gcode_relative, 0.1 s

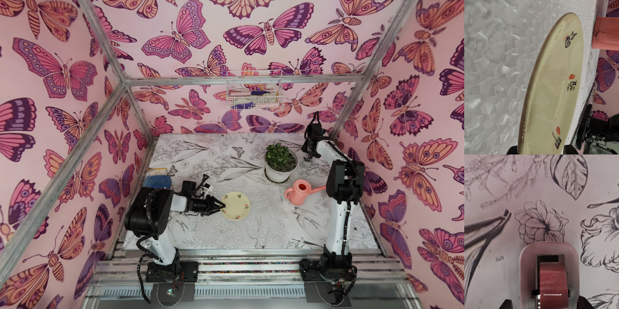R 564 -381 71, 47 -34 -81, -58 -82 1, 41. L 261 117 27, 11 -89 -45, 6 -45 89, 27. Camera -117 60 895, 63 0 -78, -1 -100 -1

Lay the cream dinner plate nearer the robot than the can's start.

T1 G91 G1 X-0.3 Y0.2 Z0.5 A0.0 B0.0 C0.0 S40.2
T2 G91 G1 X0.1 Y0.5 Z-0.1 A0.0 B0.0 C0.0 S26.2
